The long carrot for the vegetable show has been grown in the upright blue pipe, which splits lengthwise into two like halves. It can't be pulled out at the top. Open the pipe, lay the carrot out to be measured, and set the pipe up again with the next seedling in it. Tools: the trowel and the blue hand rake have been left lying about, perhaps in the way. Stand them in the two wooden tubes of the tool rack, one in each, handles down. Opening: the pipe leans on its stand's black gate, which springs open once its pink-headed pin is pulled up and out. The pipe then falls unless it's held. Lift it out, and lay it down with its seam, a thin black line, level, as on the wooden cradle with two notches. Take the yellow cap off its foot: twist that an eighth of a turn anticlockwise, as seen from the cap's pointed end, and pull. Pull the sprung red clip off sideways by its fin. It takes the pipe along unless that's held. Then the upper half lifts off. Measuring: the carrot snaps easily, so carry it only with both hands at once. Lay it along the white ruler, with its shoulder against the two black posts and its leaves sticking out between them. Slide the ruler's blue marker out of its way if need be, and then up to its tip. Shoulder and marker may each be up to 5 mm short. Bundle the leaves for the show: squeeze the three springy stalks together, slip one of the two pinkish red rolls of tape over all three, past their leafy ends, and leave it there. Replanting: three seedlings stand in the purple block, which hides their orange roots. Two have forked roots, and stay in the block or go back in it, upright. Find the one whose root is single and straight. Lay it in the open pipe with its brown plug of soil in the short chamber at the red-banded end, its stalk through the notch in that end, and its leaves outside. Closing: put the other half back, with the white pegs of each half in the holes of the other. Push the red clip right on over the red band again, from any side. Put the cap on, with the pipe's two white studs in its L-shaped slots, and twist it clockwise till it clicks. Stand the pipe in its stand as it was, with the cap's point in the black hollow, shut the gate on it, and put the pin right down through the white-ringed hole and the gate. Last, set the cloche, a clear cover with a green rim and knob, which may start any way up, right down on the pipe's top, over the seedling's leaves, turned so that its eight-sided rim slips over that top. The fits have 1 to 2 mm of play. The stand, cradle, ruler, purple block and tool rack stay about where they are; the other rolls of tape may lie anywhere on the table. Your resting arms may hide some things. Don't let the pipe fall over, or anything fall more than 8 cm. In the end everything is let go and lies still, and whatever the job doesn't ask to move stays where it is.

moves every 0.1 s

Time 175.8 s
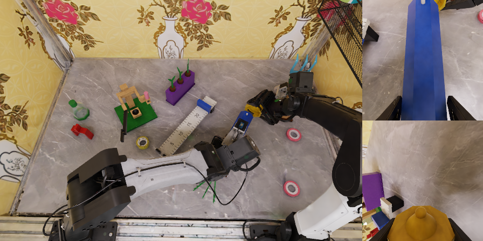C560 R563663360457578545563562453062 L536660319535575556585500448059

R511511498485498480490 L500487510506498499500
R510508500486497478490 L501486508506498498500
R510507498486496477490 L503484507505499498500
R510508495485496476490 L503484507505499498500
R510509493485496475490 L503484507505499498500
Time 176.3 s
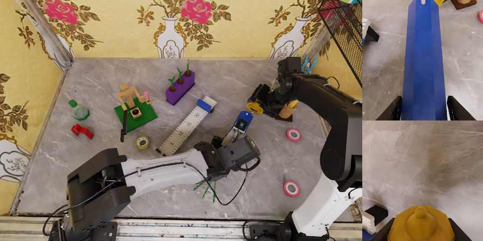C560 R566665363477592532577537448062 L536660319535575557585500448059

R510509492485496475490 L503484507505499498500
R510508491485497475490 L503484507505499498500
R510506493485497475490 L503484507505499498500
R511505495486497476490 L503485507505499498500
R508508501491498479490 L503485506504500497500
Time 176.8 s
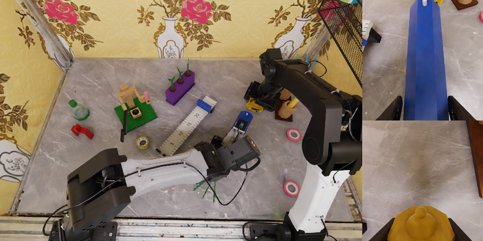C560 R567667366501598518585509449062 L536659320534574558585502448059

R506510505494498483490 L504486505503500497500
R505510503496499488490 L505486504503500496500
R501510504499499494490 L505486504503499496500
R499509502500499498490 L505486504503499496500
R496509504501499500490 L505486504502499496500
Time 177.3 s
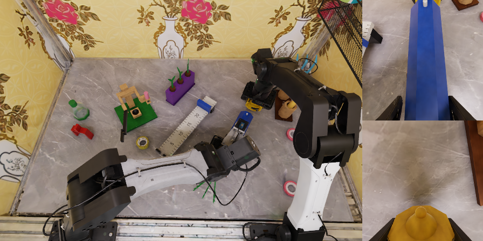C560 R568670368509598516586500450062 L536659320533574559585503448059

R495510503 L505486504502500496500
R496512498 L505487504502500496500
R497514494497499500490 L505487504502500496500
R497514490496499500490 L505487504502500496500
R497514489495499499490 L505487504502499496500
